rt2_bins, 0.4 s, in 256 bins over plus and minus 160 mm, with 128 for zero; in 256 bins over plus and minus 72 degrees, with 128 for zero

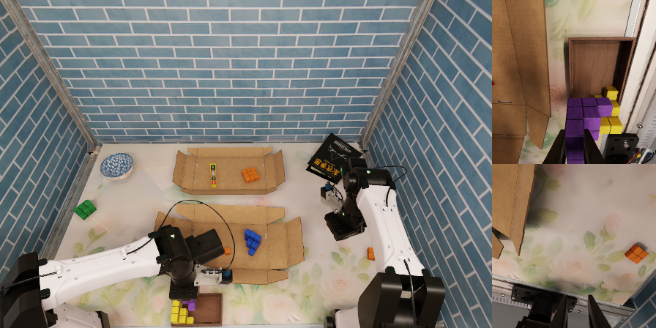R 230 -326 168, -2 0 -100, 34 -94 -1, 19. L 117 80 103, 0 0 -100, -100 -3 0, 17. Camera -119 -62 895, 64 -1 -77, -1 -100 0

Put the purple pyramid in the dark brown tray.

0 128 128 128 128 128 128 200 123 130 124 127 127 128 222
